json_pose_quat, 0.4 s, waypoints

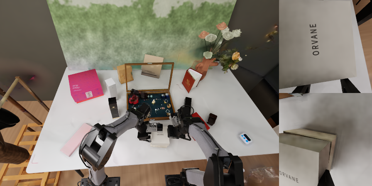R 240 -170 79, 16 32 -94, 0 -95 -32, 0. L 233 -50 76, -20 -48 -85, -98 14 14, 51. Camera -71 43 879, 63 -4 -78, -4 -100 2
{"right": {"position": [0.240, -0.170, 0.079], "rotation": [0.161, -0.984, 0.013, -0.077], "gripper": 0.000}, "left": {"position": [0.233, -0.050, 0.076], "rotation": [0.242, 0.644, -0.716, 0.118], "gripper": 0.051}}

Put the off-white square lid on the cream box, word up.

{"right": {"position": [0.241, -0.170, 0.065], "rotation": [0.161, -0.985, 0.012, -0.056]}, "left": {"position": [0.247, -0.057, 0.077], "rotation": [0.241, 0.635, -0.720, 0.141], "gripper": 0.050}}
